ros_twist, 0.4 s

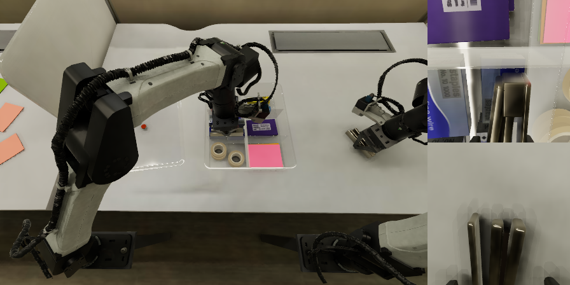R 301 -459 20, 10 7 -99, 46 -89 -1, 61. L 325 -31 51, -7 -11 -99, -100 -2 8, 30. Camera 51 1 548, 42 1 -91, 1 -100 -1

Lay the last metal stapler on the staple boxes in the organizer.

right_twist: {linear: {x: -0.005, y: 0.014, z: 0.059}, angular: {x: 0.00, y: 0.02, z: 0.07}}
right_gripper: {position: 0.015}
left_twist: {linear: {x: -0.003, y: 0.001, z: 0.050}, angular: {x: 0.00, y: 0.02, z: -0.01}}
left_gripper: {position: 0.045}
